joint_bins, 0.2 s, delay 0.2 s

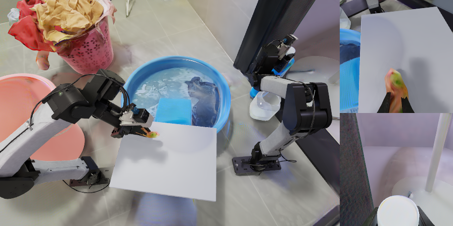R joints -3 94 50 42 61 0, 406 -519 250, 44 -90 -1, -90 -44 1, 43. L joints -53 67 80 -71 40 46, 64 89 302, -27 -71 -64, -93 36 0, 13. Camera -161 19 840, 47 -1 -88, -7 -100 -2

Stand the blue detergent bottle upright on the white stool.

128 129 134 123 128 128 0 148 130 142 123 114 112 0
